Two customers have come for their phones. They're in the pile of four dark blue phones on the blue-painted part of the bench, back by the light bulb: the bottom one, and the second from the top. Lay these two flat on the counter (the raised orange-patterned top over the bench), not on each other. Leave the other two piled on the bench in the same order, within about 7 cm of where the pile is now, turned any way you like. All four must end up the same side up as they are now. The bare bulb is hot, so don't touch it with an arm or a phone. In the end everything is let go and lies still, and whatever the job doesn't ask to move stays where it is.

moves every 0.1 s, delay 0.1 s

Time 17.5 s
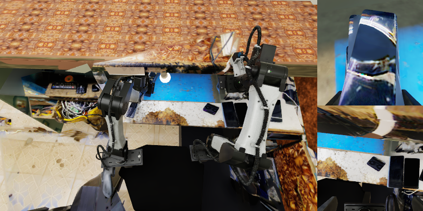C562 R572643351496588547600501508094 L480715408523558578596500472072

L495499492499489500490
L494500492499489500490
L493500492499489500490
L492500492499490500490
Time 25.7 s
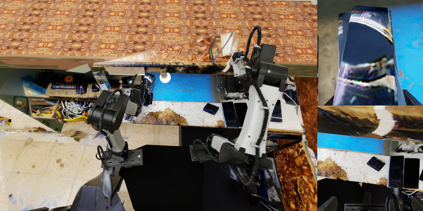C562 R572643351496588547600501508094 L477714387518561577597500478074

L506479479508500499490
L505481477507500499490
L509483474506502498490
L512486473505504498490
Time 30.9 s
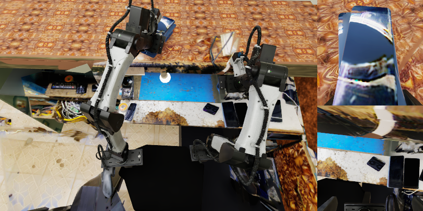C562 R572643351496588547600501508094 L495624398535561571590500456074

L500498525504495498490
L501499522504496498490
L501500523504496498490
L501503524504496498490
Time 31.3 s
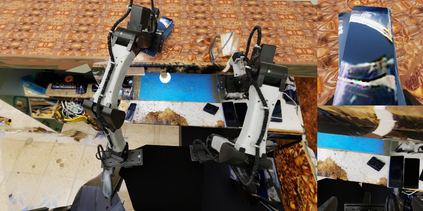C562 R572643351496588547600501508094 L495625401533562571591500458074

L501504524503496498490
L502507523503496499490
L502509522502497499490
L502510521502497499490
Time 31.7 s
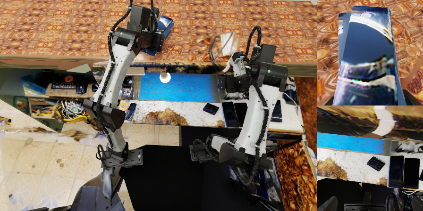C562 R572643351496588547600501508094 L495626402533562572591500459074

L502508520503497499490
L502506519503497498490
L502503518503497498490
L501502514502497499490
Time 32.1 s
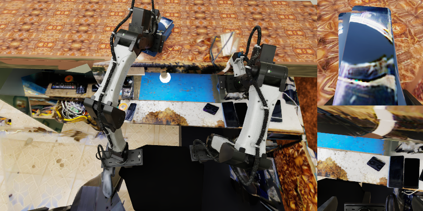C562 R572643351496588547600501508094 L495628404533561572591500459074

L500502513502497499490
L500502513502497499490
L500502513502497499490
L500501512502497499490
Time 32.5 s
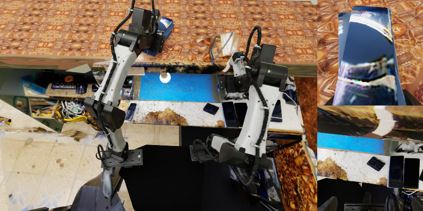C562 R572643351496588547600501508094 L495629404533561572591500459074

L500501512501497499490
L501501511
L501501509
L500500505
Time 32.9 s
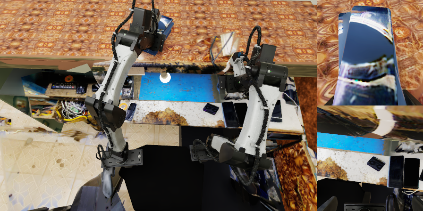C562 R572643351496588547600501508094 L495629406531560574592500461074

hold
hold
L499500497
L499500496
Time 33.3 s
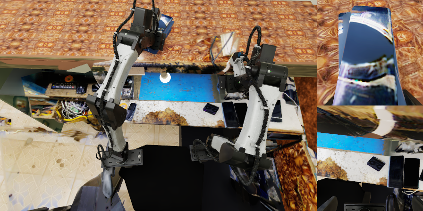C562 R572643351496588547600501508094 L496629408531559575592500462074

L499500495
L499500496
L499500496
L500500496
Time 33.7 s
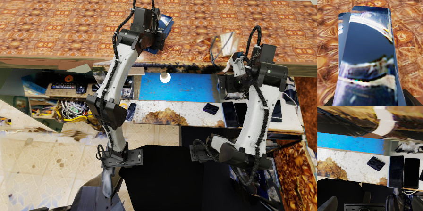C562 R572643351496588547600501508094 L496629408531559574592500462074

L500500497
L500500497
L500500498500501500516
L500500498500501500516
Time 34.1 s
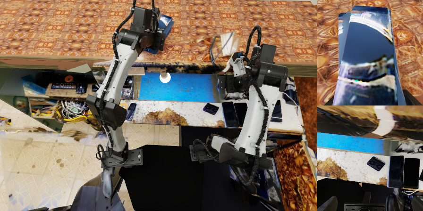C562 R572643351496588547600501508094 L496629408531559574592500462074

L500500498500501500515
L499513494495501502500
L499524493491501503500
L499528495490501503500
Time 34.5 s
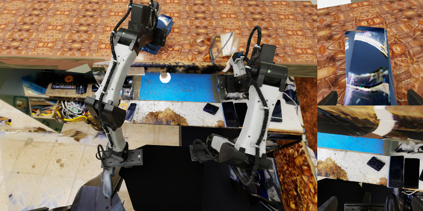C562 R572643351496588547600501508094 L496622409533552579592500462089

L499524495490499503500
L499519496491498503500
L499511498492496503500
L500504500494494502500
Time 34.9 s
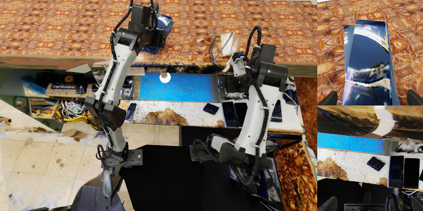C562 R572643351496588547600501508094 L495623407532555577592500462089

L501504504495491502500
L501513505493490502500
L504521506491490503500
L504524506491491503500
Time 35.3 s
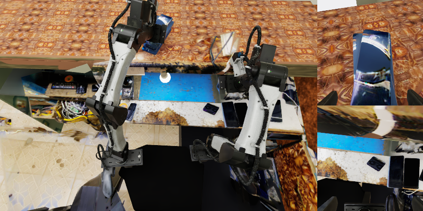C562 R572643351496588547600501508094 L494617407527553581595500468089

L503523505492492503500
L502522504493493502500
L503520504494495502500
L504519504494497502500
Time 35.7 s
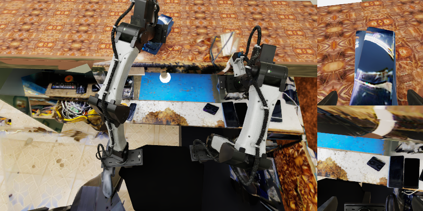C562 R572643351496588547600501508094 L494618408522555581597499474089

L505519504494498502500
L506519504494498502500
L505517504495499502500
L502512502496499502500
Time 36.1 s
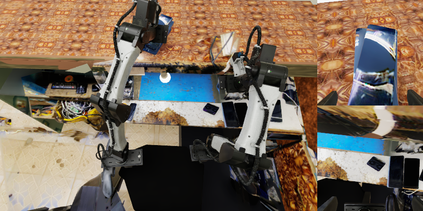C562 R572643351496588547600501508094 L495621409520557580597499476089

L500504500
L499498499
L500497500
hold
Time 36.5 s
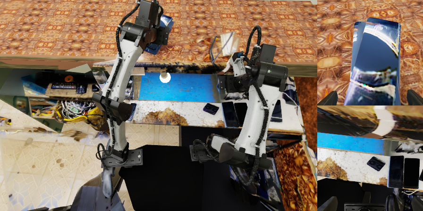C562 R572643351496588547600501508094 L495623409519559578597500477089

hold
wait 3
L501503500
L501505500
L501505500
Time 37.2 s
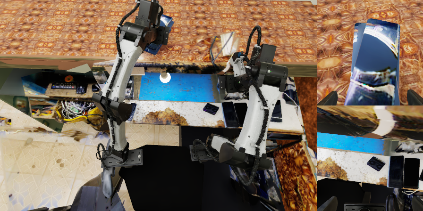C562 R572643351496588547600501508094 L495623409519559578597500477089

L501503500
L500496500
L500495500503501499500
L500495500503501499500
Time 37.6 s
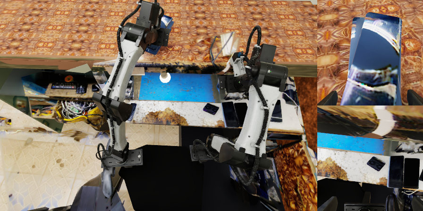C562 R572643351496588547600501508094 L495625409518561577597501476089

L500495500503500499500
L500490500504501498500
L499486499505501498500
L499487498504501498500
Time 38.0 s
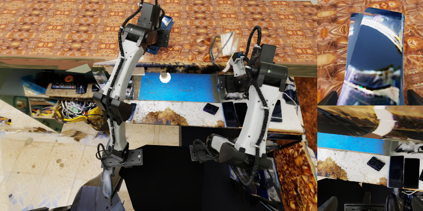C562 R572643351496588547600501508094 L495627409518562576597501476089

L499489497503500499500
L499494498
hold
hold
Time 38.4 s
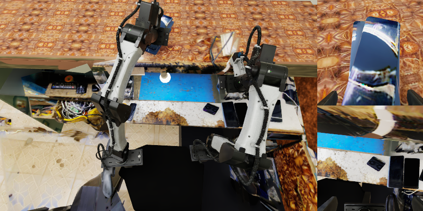C562 R572643351496588547600501508094 L495624409519559579597500476089

hold
hold
L500501500499500500460
L500501500499500500460
L500501500499500500460
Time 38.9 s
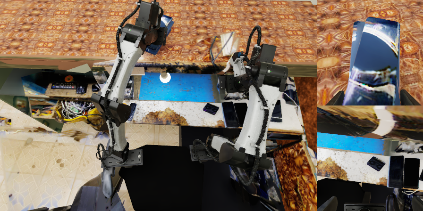C562 R572643351496588547600501508094 L495624409519559579597500476068

L500501500499500500460
L500501500499500500460
L500501500499500500460
L500497500
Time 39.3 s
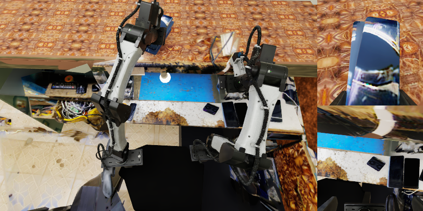C562 R572643351496588547600501508094 L495624409519559579597500476064

L500492501
L497488503
L495486505
L487485504502498499490
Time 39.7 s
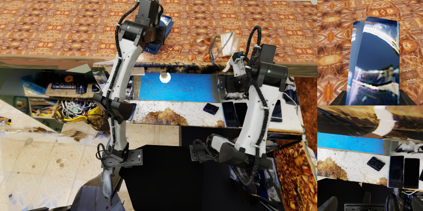C562 R572643351496588547600501508094 L494622407518561577597500476064

L478485504503497499490
L467490505503495499490
L460493505503494500490
L456495503504494499490
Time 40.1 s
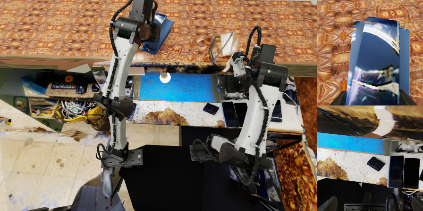C562 R572643351496588547600501508094 L487621408515563576598500481064

L455488499507495499490
L464488497506496499490
L471487501509498499490
L480485503511500498490
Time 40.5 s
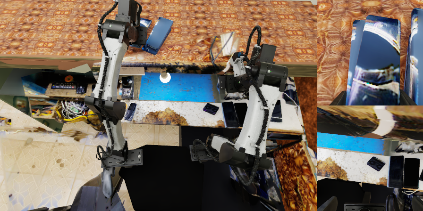C562 R572643351496588547600501508094 L472626408507567574599501490064

L483485502511501498490
L483487502510500499490
L486490505510499499490
L490492504509500499490
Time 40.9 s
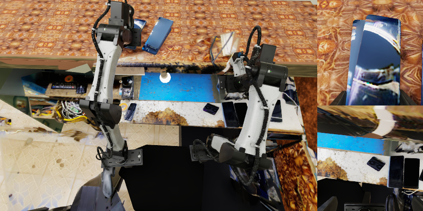C562 R572643351496588547600501508094 L467627407506565575600501491064

L492492504508500499490
L493494503507500499490
L494496503507500500490
L495498502506500500490
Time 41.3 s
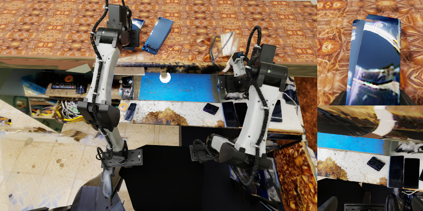C562 R572643351496588547600501508094 L465628408506563577600500492064

L495498502505500500490
L495498502504500500490
L495499501504500500490
L496499501503500500490
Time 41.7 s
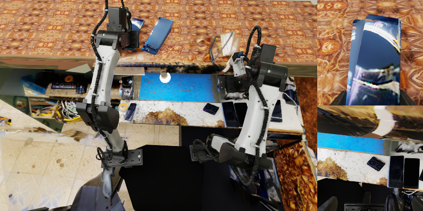C562 R572643351496588547600501508094 L465629408507561579600500492064

L496498500503500500490
L496498501
L496498501
L496498501
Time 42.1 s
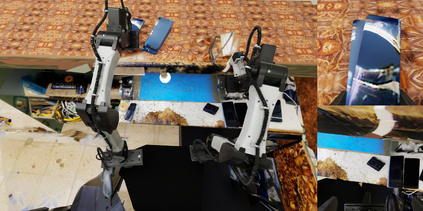C562 R572643351496588547600501508094 L465629408507561579600500492064

L497498501
L498498501
L499498501
L500498501
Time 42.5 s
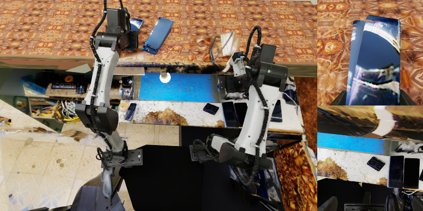C562 R572643351496588547600501508094 L464629408507560580600500492064

L500498501
hold
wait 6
L500498501501500500526
L500498501501500500526
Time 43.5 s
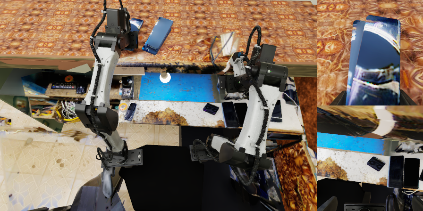C562 R572643351496588547600501508094 L464629408507560580600500492065

L500498501501500500523
L500503497
L500506496497500500500
L500506496496500500500
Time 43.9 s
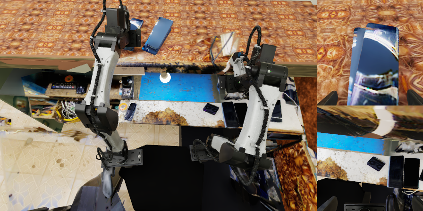C562 R572643351496588547600501508094 L464627410507557582600500492089

L500507496496500500500
L500505497496502500500
L501503498496504500500
L502500500497506500500
L504498502498508500500
L506501505497510500500
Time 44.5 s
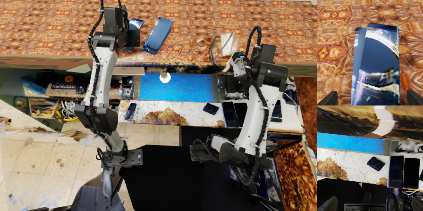C562 R572643351496588547600501508094 L463625409508557582599500490089

L507505507496511500500
L508510508495511500500
L508516509494510500500
L508519508493508499500
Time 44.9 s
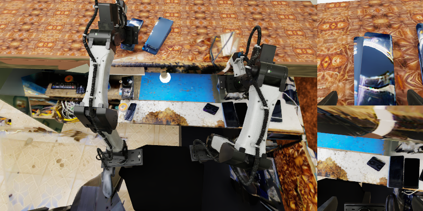C562 R572643351496588547600501508094 L463621409514554583598501482089

L507517508494507499500
L507515507494505499500
L506514506495504499500
L505515506495503499500
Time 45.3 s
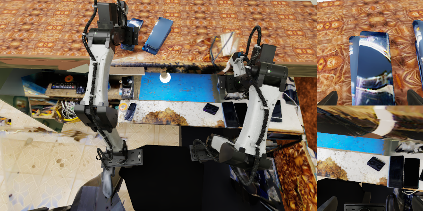C562 R572643351496588547600501508094 L464622409518555582598501478089

L505516506495503499500
L504514506495502500500
L502510504496501500500
L501503501
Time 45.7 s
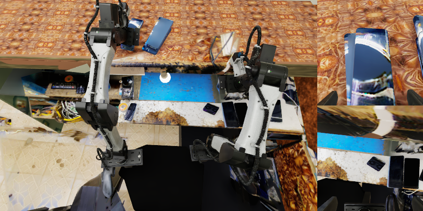C562 R572643351496588547600501508094 L465626411519558579597500476089

L501499498
L500497499
L500497499
L500497499
L500497499
L500498499
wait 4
L500499500501500500460
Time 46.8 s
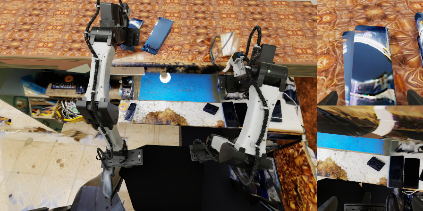C562 R572643351496588547600501508094 L465626411520559578597500476089

L500499500501500500460
L500499500501500500460
L500499500501500500460
L500499500501500500460
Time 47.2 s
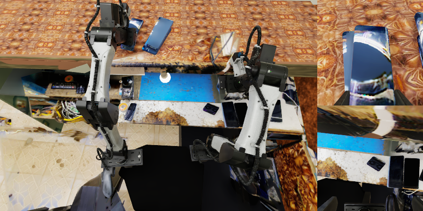C562 R572643351496588547600501508094 L465626411520559578597500476056

L500499500501500500460
L500494500
L500488500
L501482500
L501475501
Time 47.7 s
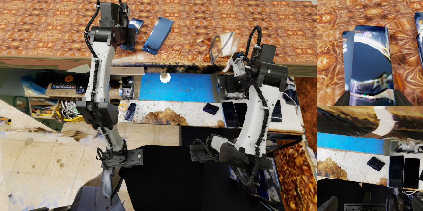C562 R572643351496588547600501508094 L465625410520560578597500476056

L506477504
L511484504498501500490
L520493502497502500490
L530500500496503500490
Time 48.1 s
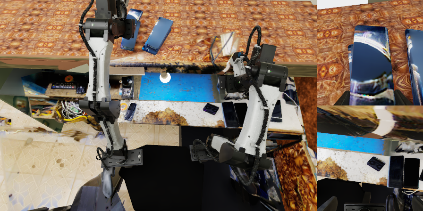C562 R572643351496588547600501508094 L466615411521556580597500475056

L539508497495503500490
L543508499496503500490
L531508502
L527510504499499500490
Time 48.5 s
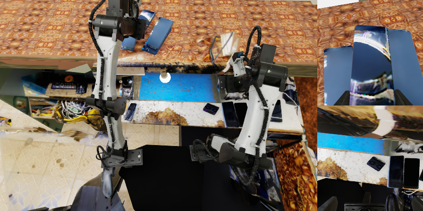C562 R572643351496588547600501508094 L480614408528558576594500466056

L523512505499498500490
L523510506
L522493505507498499490
L518490503507498498490
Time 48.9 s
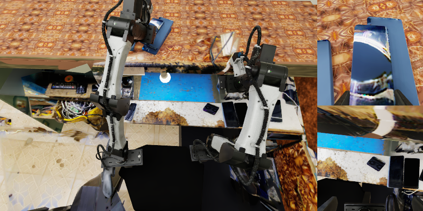C562 R572643351496588547600501508094 L488622407529564571593499463056

L513491502507497498490
L510492502506497498490
L507491502505497498490
L506493502504497498490
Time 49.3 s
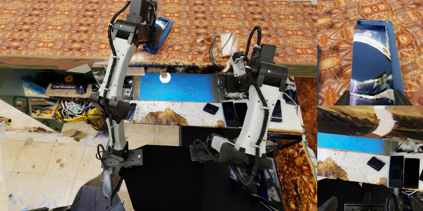C562 R572643351496588547600501508094 L493623407530562572593500462056

L505495502504497499490
L505498502504497499490
L504498500503498499490
L503498500503498499490
